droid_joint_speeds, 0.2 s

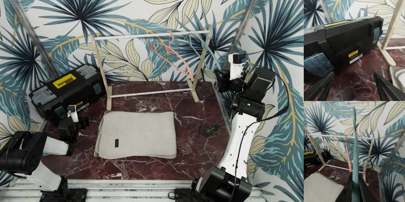R joints -29 72 83 -20 -49 -9, 379 -366 439, 93 35 -13, 35 -94 2, 10. L joints -3 92 20 58 -15 4, 392 325 101, 94 20 -26, 18 -98 -12, 89. Camera -144 -86 884, 63 -1 -77, 0 -100 1

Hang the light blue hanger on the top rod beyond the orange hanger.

[0.10, 0.13, -0.01, 0.16, 0.04, 0.02, 1.00, 0.00, 0.00, 0.00, 0.00, 0.00, 0.00, 0.00]
